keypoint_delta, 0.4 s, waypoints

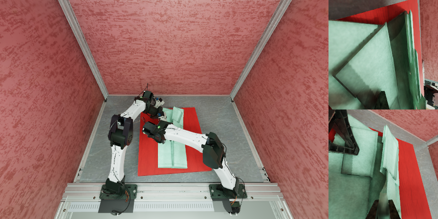R 52 728 454, 37 57 73, 85 -53 -1, 12. L 14 769 551, 78 63 -2, 61 -75 -26, 0. Camera 887, 1 78 63, 100 -1 0

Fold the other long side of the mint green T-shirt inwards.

R502499499510494500490506500
